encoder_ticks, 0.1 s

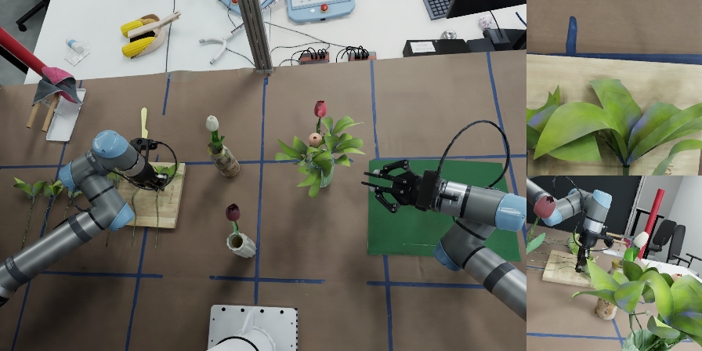R joints 46 -89 89 24 110 7, 447 -329 251, 37 88 -31, 91 -28 30, 22. L joints -46 -112 -90 -101 -125 -54, 498 342 48, -9 -1 -100, 1 -100 1, 21. Camera 166 -193 1093, 33 15 -93, 3 -99 -15
2570,1033,3064,2326,3300,2131,22,1525,768,1020,900,628,1438,21

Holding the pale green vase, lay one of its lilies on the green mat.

2570,1033,3065,2326,3300,2131,21,1520,770,1005,917,626,1443,20
